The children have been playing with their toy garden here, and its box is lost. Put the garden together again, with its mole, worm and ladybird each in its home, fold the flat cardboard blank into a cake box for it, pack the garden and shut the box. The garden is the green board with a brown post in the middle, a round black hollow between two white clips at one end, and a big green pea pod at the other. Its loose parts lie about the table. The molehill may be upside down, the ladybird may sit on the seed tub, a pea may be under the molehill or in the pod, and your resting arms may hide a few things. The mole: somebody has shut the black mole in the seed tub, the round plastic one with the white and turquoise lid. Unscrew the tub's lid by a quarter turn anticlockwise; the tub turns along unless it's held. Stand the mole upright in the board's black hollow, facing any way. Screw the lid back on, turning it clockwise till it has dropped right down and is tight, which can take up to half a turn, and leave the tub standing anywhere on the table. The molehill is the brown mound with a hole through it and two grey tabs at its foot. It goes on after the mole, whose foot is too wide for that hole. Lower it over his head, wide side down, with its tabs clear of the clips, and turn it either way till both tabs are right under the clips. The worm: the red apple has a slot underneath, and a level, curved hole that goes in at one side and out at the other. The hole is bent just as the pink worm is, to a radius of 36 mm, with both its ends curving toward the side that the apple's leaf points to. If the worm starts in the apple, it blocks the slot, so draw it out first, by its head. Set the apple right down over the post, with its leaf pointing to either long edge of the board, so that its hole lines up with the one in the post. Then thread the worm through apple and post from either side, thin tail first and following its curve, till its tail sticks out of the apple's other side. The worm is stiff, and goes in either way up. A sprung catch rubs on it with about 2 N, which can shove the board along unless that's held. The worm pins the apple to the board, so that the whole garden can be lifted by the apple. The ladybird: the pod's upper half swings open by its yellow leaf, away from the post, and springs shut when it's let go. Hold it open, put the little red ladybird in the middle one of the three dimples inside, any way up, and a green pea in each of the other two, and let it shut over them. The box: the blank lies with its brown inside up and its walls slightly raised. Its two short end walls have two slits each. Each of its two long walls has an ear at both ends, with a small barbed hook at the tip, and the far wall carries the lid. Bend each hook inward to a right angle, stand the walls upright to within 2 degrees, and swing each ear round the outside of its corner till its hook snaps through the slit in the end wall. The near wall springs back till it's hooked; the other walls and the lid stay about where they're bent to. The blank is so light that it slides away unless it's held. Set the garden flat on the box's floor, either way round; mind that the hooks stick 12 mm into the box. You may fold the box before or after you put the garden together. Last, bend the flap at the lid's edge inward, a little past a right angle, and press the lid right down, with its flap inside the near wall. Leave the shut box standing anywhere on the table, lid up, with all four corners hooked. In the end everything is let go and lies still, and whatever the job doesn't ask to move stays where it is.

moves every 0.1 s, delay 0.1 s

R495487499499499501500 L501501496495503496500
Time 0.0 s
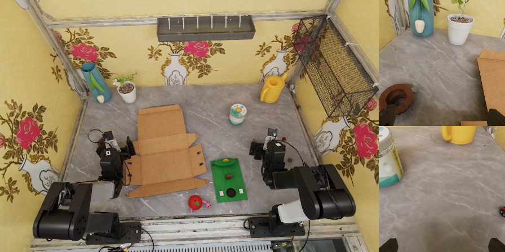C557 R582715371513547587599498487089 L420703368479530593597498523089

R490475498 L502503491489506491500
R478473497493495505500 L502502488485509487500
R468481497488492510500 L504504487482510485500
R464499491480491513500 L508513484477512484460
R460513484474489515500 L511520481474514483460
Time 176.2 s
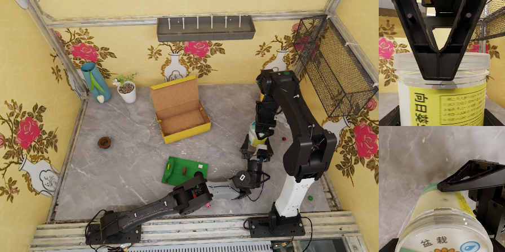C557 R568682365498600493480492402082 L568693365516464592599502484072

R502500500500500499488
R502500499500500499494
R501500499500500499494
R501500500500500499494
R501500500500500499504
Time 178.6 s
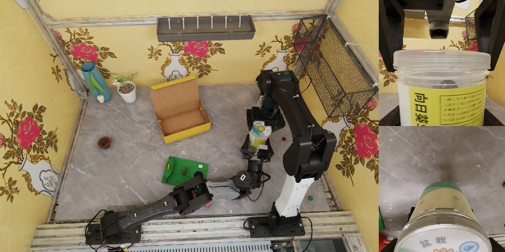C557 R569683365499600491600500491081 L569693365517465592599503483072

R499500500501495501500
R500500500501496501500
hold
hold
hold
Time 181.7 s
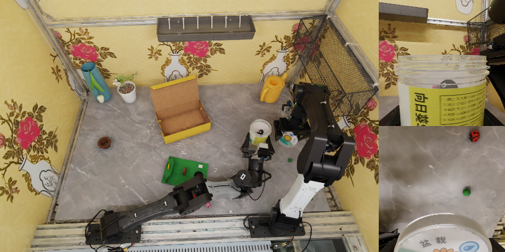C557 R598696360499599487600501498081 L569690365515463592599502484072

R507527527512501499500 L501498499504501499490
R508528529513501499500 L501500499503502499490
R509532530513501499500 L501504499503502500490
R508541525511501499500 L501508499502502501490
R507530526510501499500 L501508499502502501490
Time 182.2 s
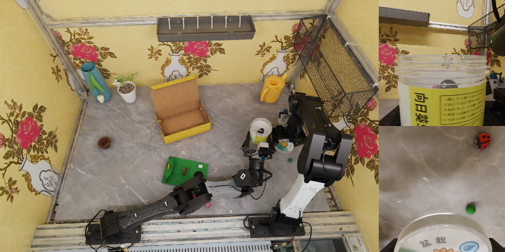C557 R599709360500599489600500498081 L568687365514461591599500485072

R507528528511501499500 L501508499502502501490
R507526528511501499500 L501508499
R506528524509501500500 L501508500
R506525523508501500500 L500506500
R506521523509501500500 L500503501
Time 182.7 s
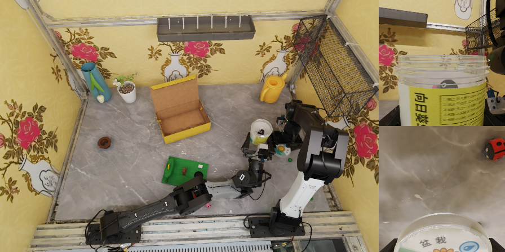C557 R599719361500600490600500498081 L569689365516460590599501483072

R505518522509501500500
R504516521508501500500
R504516521508501500500
R504516520507501500500
R503515520507501500500
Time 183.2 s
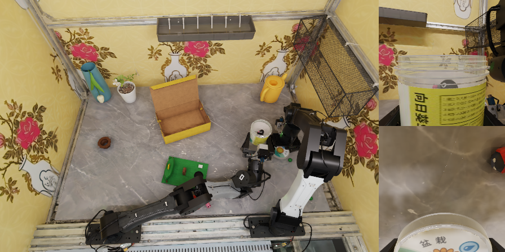C557 R600724362500600492600500498081 L569689365516460590599502483072

R503514520507501500500
R503511519507501500500
R503509518507501500500
R503507518507501500500
R503507518507501500500
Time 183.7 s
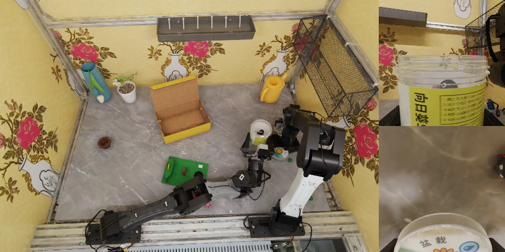C557 R600726362500600492600500498081 L569689365516460590599502483072

R503506518507501500500
R503506518506501500500
R502505516506501501500
R502503513505501501500
R502499510504501500500
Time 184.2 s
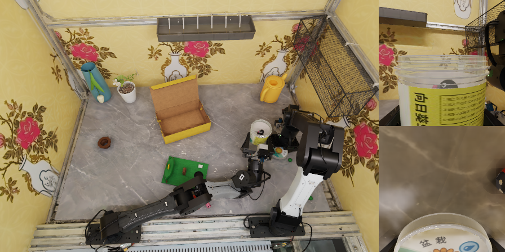C557 R600728364501600494600499498081 L569689365516460590599502483072

R501499510504501500500
R501499508503501500500
R500499507
R500499506
R500499504
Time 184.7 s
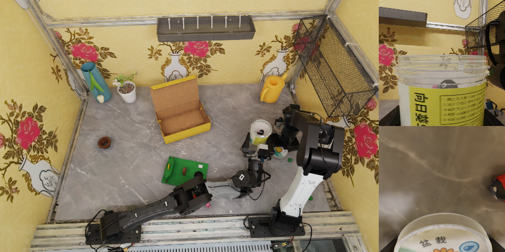C557 R601728365501600497600499498081 L569689365516460590599502483072

hold
hold
R499499498
R499499498
R499499498
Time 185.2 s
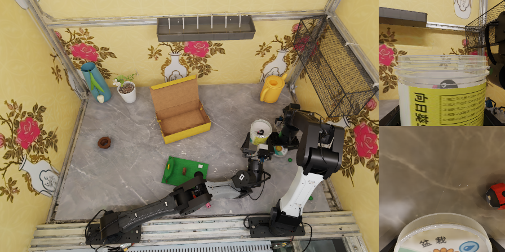C557 R601728367501600499600499497081 L569689365516460590599502483072

R499499498
R499499498
R499500498
hold
hold
hold
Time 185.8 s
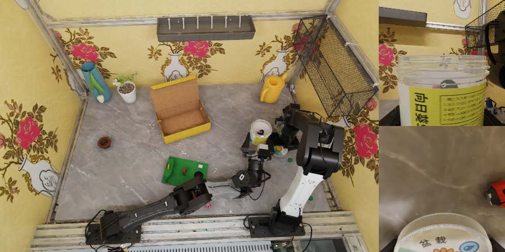C557 R601728367501600498600499497081 L569689365516460590599502483072

hold
R500500500500500500514
R500500500500500500508
R500500500500500500506
hold
hold
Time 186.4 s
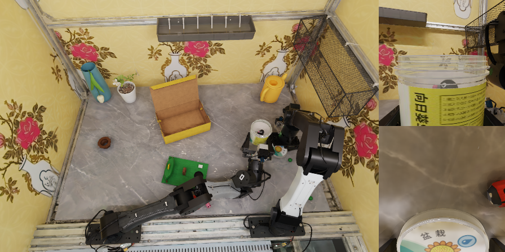C557 R601728366500600498600499497088 L569689365516460590599502483072

hold
R500486500
R500472500
R500452500
R500437499
R499425496
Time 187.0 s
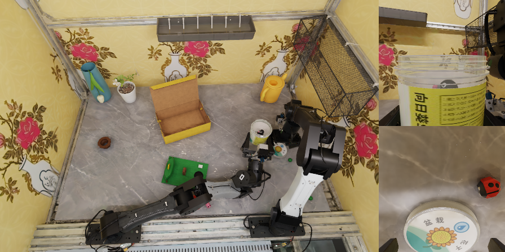C557 R601721368500600497600500497088 L569689365516460590599502483072

R498422492
R496425487
R495428484496500501500
R495431483497499501500
R495433483498500501500
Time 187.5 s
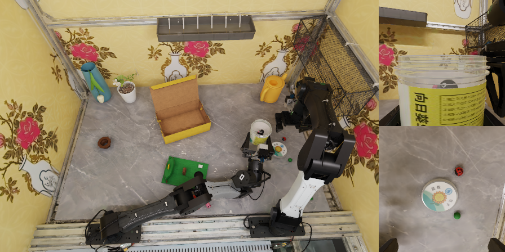C557 R602691371502600502600498497088 L569689365516460590599502483072

R485442482502500500494
R475450483507499499494
R463472482503500500488
R454482486502499501488
R453493489500501502488
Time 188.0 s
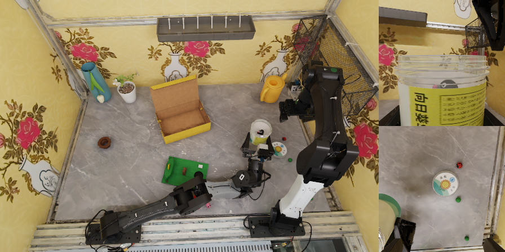C557 R595672369502600509600498498076 L569689365516460590599502483072

R457502490498502502488
R463505490497503502488
R469503492498503501488
R477500493500503500488
R481500493500503500488
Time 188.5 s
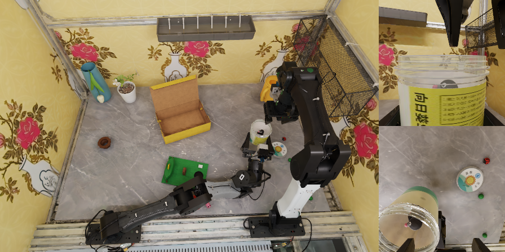C557 R579673367500600506600500499053 L569689365516460590599502483072

R484500493499503500488
R487499494500502500488
R489499494500501500493
R490500494
R491500494
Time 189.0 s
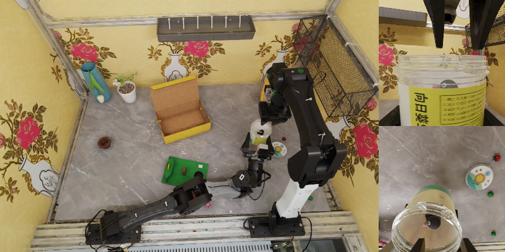C557 R573673366500600505600500497035 L569689365516460590599502483072

R491501494
R491501494
R492500495500500500500
R495499496
R497498496
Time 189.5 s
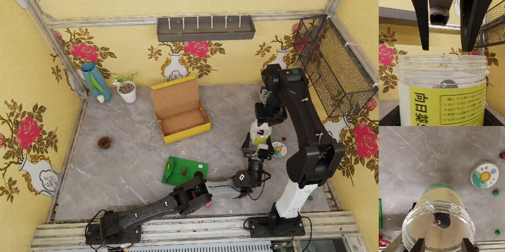C557 R570674366500600504600500497035 L569689365516460590599502483072

R498498496
R498498496
R498498496
R499499496
R500498497
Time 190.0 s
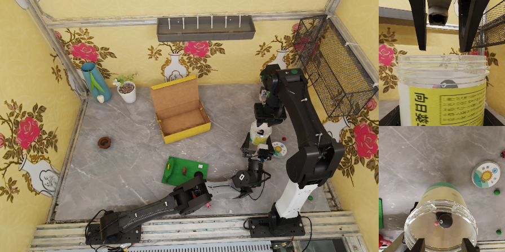C557 R569674365500600503600501497035 L569689365516460590599502483072

R501497499
R500498501
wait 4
R501510501497500499500
R501517500495500499500
R501522500493500499500
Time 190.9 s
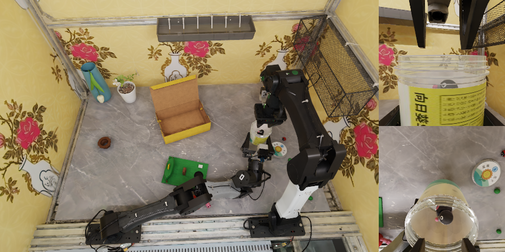C557 R569674364500600503600501497035 L569689365516460590599502483072

R501519501494500499500
R500519502496500499500
R500520503497500499500
R500519502497500499500
R500515504
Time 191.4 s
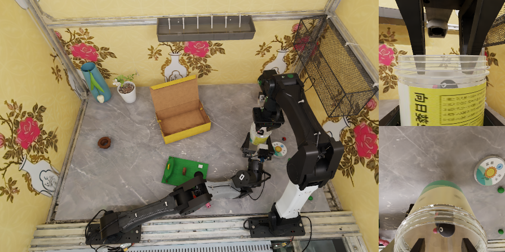C557 R569680363500600499600500497035 L569689365516460590599502483072

R501514504
R501514503
R501513502
R501509501
R501506500
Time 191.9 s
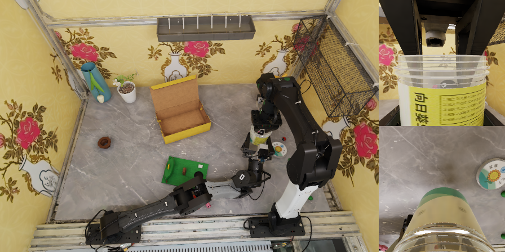C557 R569684364500600499600500497035 L569690365516460590599502483072

R502504499 L499498499
R502504499 L499498499
R502504499 L499498499
R502503498 L499498499
R502503498 L499498499
R502503498 L499497499
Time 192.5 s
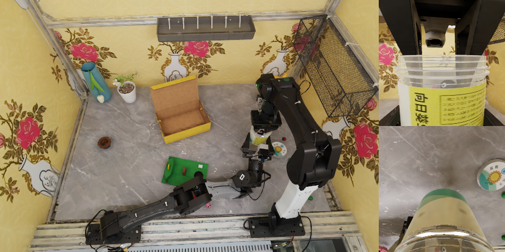C557 R569684365500600500600500497035 L569690365516461591599503484072

R501502498 L499497499
R501502498 L499497499
R501501498 L499497499
R501501499 L499497499
L499496500
L499496500
L499496500
L499497500
L499497500
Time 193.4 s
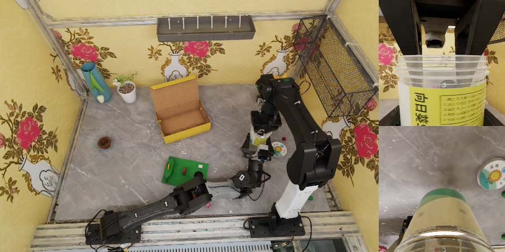C557 R569685364500600499600500497035 L569690365516460590599503483072

R501501500499500500495 L499497501
R501500500500500500495 L499497501
R500500501500500500490 L499497501
R500499501501500500490 L500498501
R500498501501500501490 L500498501
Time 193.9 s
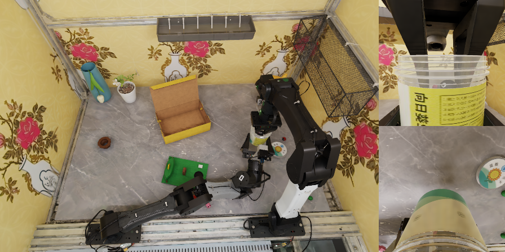C557 R569685364501600497600499497025 L569690364516460590599502483072

R500500500500500500490
R500500500500500500495
R500500500500500500495
R500500500500500500495
R500487499500500500505
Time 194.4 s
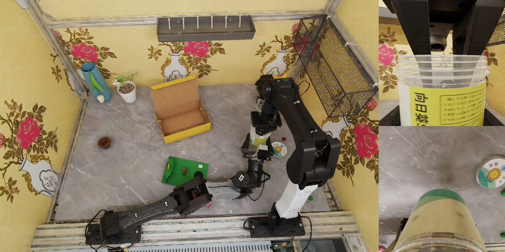C557 R569685364501600497600499497023 L569690364516459590599502483072

R499474497
R499460496506500501500
R498453494512500502500
R498449490516500503500
R499441488521500503500
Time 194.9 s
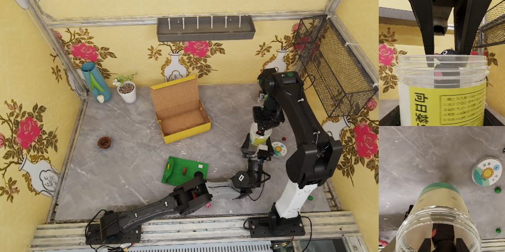C557 R569677364501600501600499497023 L569690364516459590599502483072

R497438490523500504500
R496441491523500504500
R481455497518500505500
R467467502513499506500
R470479504509499506500
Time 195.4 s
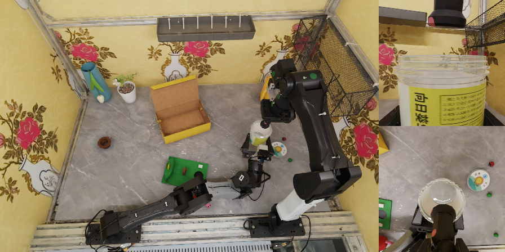C557 R568658361498597524600503498023 L569690365516460590599502483072

R468488507505501506500
R465496511502502506500
R455497514502501507500
R463497511502501506500
R465499508501501506500
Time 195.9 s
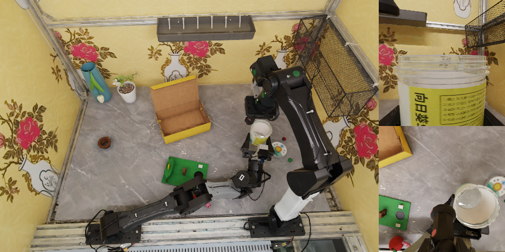C557 R553656363493596526600507501023 L569690365516460590599502483072

R463500506501500506500
R455503505500498505500
R463502505500499505500
R468509500498498503500
R471514493495497501500
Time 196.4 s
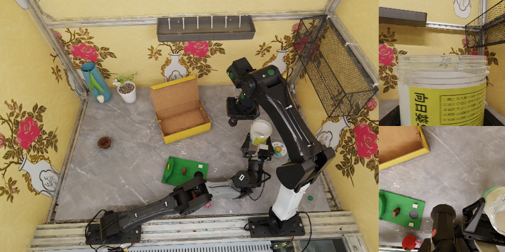C557 R539661364491597521600508503023 L569690365516460590599502483072

R467521488493494500500
R473519490494495500500
R477524487492494498500
R478525485492493497500
R475530481490492496500
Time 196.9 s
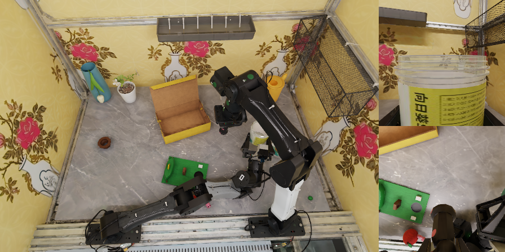C557 R531669359495599511599504510023 L569690365516460590599502483072

R474534479490491496500
R475535480491491496500
R474534480492491497500
R478522488496494499500
R477523489499494502500
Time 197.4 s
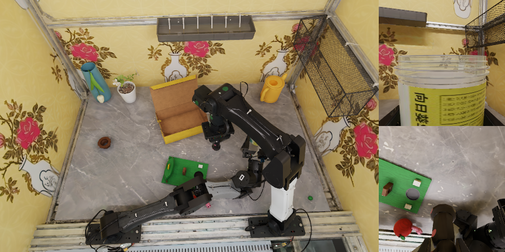C557 R524681351504600499598497522023 L569690365516460590599502483072

R476525487501493503500
R473530483501492504500
R475518488503493506500
R474516491505494508500
R475516491505495509500
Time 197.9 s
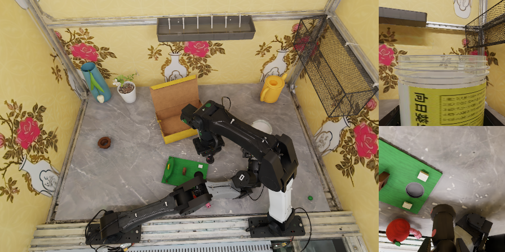C557 R518694344509599494595493532023 L569690365516460590599502483072

R475518488504495508500
R476511491504496508500
R477507494505498509500
R481506496504499508500
R484506495503500507500
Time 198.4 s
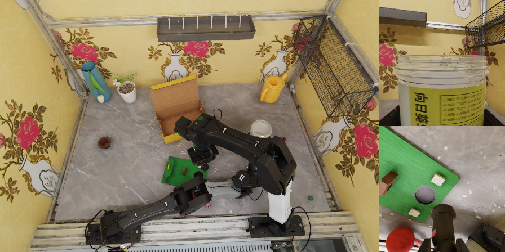C557 R513703339508600496592494538023 L569690365516460590599502483072

R485503496503500507500
R486501496502500507500
R487501496502500506500
R487500496502500506500
R488502495501500505500
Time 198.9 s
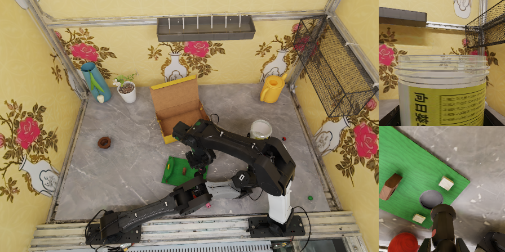C557 R510707338506600498592495538023 L569690365516460590599502483072

R489503495501500505500
R490501496501500505500
R491500497501500505500
R492497498501500505500
R492497498501500504500
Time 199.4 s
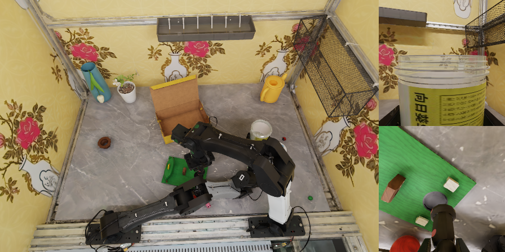C557 R509708337505600498592496538023 L569690365516460590599502483072

R493496497500500504500
R493496497500500504500
R494497498500500504500
R495496498500500503500
R497496499
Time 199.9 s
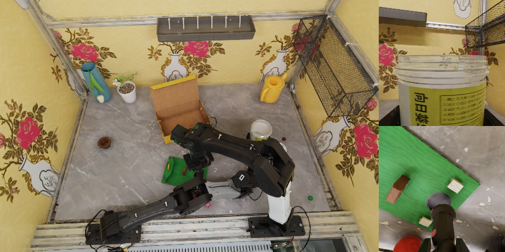C557 R508709337504600498592497538023 L569690365516460590599502483072

R498496499
R499496500
R500497500
hold
hold
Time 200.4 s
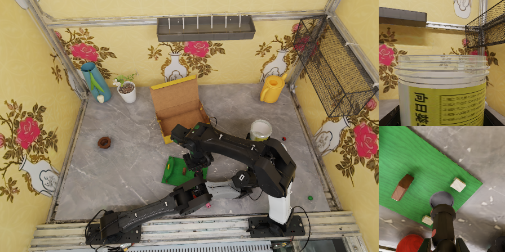C557 R507708337502600499593499538023 L569690365516460590599502483072

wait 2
R499507500
R498512500
R497515499
R497515499
R497514500
R498515501
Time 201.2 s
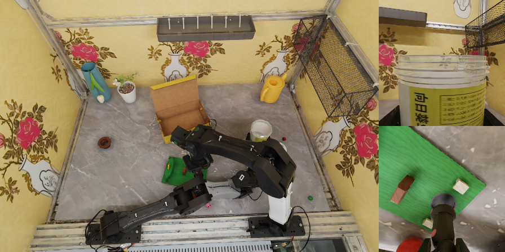C557 R507710336501600499592499538023 L569690365516460590599502483072

R499516501
R499518501
R500517500
R500515500
R500513500
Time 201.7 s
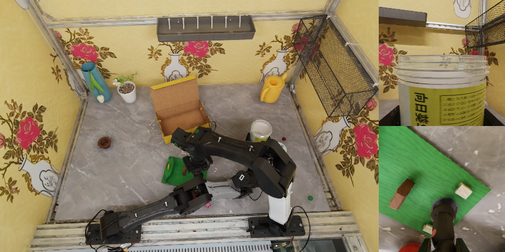C557 R506712336500600500592500538023 L569690365516460590599502483072

R500512500
R501512500
R501510499
R501507499
R501503499
